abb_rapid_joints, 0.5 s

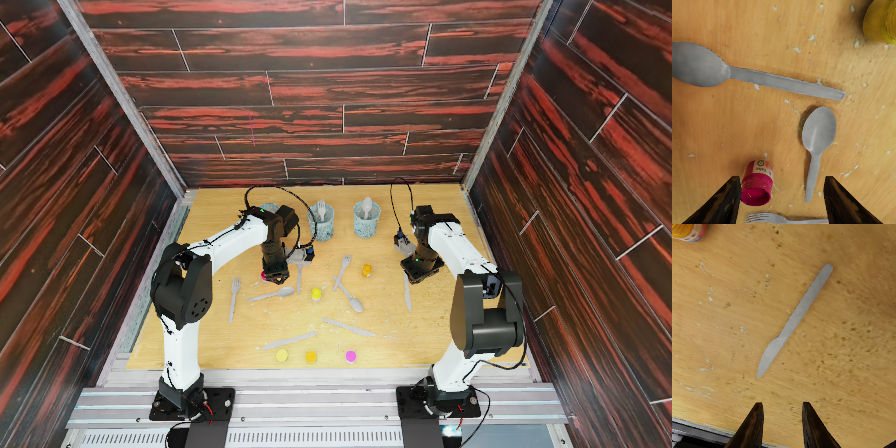R joints 3 97 73 -66 -1 -26, 299 -288 98, -1 0 -100, 48 -88 -1, 28. L joints -28 119 95 -68 0 49, 340 120 63, -4 2 -100, -98 -21 3, 58. Camera -114 -63 881, 62 1 -78, -1 -100 -1
T_ROB_R: MoveAbsJ [2.5,96.8,73.0,-66.4,-0.5,-25.5], vmax, fine, tool0;
T_ROB_R: g_MoveTo 28.0;
T_ROB_L: MoveAbsJ [-28.5,118.7,94.6,-67.7,0.0,49.5], vmax, fine, tool0;
T_ROB_L: g_MoveTo 58.3;

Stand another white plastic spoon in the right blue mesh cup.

T_ROB_R: g_MoveTo 28.3;
T_ROB_L: MoveAbsJ [-31.9,113.8,88.0,-64.6,-0.3,45.8], vmax, fine, tool0;
T_ROB_L: g_MoveTo 51.4;
